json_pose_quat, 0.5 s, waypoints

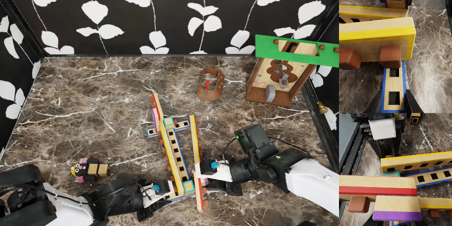R 165 -90 84, -6 75 -66, 100 5 -4, 31. L 138 23 13, 22 -80 -56, -96 -26 0, 31. Camera 1 5 712, 53 1 -85, 0 -100 -1
{"right": {"position": [0.165, -0.090, 0.084], "rotation": [0.310, -0.634, -0.654, -0.272], "gripper": 0.031}, "left": {"position": [0.138, 0.023, 0.013], "rotation": [0.284, 0.702, -0.536, 0.373], "gripper": 0.031}}

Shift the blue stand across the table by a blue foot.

{"right": {"position": [0.169, -0.086, 0.089], "rotation": [0.294, -0.618, -0.665, -0.299], "gripper": 0.000}, "left": {"position": [0.138, 0.013, 0.027], "rotation": [0.301, 0.681, -0.540, 0.393], "gripper": 0.000}}
